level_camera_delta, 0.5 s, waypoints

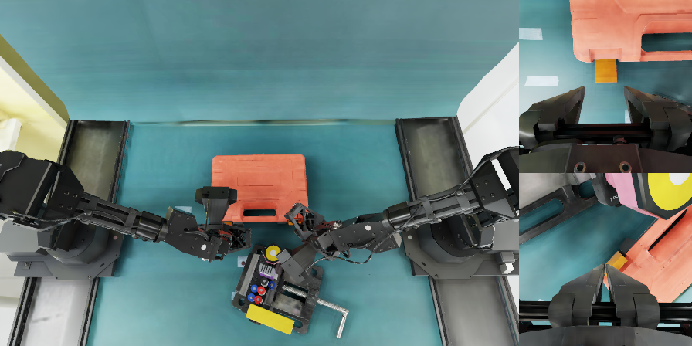R 93 816 220, -28 91 31, -67 -42 61, 0. L -108 817 210, -1 94 35, 100 2 -1, 52. Camera 873, -2 91 42, 100 2 0

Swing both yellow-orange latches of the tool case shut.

R495494499498502502500 L502499503500499500501
